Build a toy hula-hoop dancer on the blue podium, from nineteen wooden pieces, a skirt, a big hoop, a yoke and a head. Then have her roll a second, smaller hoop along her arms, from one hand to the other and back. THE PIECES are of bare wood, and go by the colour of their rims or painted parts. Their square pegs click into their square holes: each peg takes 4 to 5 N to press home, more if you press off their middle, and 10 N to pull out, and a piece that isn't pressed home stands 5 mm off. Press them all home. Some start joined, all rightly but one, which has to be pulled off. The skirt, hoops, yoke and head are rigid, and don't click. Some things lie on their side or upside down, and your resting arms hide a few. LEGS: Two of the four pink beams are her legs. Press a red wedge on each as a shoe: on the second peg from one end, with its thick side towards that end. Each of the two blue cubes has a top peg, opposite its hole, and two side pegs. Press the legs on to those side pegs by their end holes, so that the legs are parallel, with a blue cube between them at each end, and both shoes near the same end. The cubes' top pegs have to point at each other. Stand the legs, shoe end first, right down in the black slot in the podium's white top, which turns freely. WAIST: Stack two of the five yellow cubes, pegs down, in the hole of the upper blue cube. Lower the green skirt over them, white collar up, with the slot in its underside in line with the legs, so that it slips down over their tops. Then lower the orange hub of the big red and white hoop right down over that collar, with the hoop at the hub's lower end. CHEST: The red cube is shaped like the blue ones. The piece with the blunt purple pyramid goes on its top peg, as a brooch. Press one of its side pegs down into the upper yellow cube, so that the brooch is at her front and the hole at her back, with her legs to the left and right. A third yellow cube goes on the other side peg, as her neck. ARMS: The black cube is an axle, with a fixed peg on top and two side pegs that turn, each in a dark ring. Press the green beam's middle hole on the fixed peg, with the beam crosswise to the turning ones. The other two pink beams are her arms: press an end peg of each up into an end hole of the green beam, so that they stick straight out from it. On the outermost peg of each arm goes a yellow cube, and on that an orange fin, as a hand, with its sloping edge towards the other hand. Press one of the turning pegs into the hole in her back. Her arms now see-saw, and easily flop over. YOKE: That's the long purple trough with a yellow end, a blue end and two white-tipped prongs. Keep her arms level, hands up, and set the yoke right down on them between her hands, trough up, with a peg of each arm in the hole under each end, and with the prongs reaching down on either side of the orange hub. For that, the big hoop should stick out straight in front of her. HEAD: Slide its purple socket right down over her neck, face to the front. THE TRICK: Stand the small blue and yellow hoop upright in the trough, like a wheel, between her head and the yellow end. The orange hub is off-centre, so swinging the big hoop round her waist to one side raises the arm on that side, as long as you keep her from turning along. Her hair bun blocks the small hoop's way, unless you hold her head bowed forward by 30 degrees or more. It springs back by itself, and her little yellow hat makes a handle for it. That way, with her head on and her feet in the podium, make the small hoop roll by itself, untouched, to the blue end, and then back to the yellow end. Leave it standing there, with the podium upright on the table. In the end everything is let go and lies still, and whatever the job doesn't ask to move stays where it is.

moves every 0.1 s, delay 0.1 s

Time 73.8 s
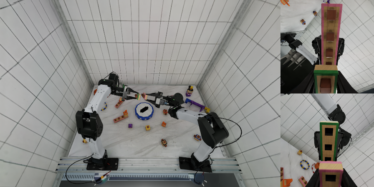C550 R505642365403477509523430567031 L492643368597523491523430568031

L502489497502501496490
L502489497502501497490
L502490496502502497490
L502490496501502497490
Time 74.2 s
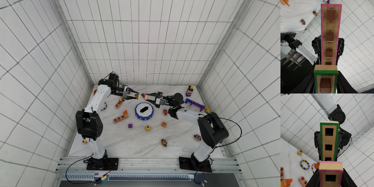C550 R505642365403477509523430567031 L492643368597523492523430568031

L502490496501502497490
L502490497502501497490
L502490497502501496490
L502490497502501497490
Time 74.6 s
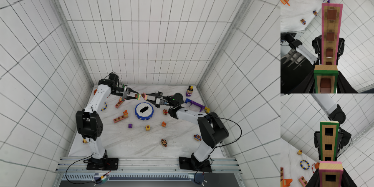C550 R505642365403477509523430567031 L492643368597523491523430568031

L502490496502502497490
L502490495501502497490
L502490495501502497490
L502490496502501497490
